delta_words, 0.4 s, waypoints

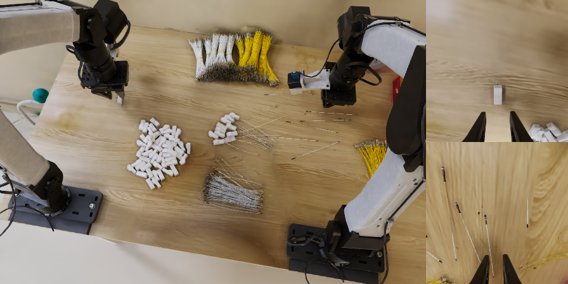R 287 661 406, 1 100 4, 12 -4 99, 17. L -245 665 427, 0 100 -1, 100 0 6, 29. Camera 704, 0 91 41, 100 0 0

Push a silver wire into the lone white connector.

R left 4 down 8 near 9 tipnear 2 ccw 2 close 1 L right 0 tipaway 0 close 1
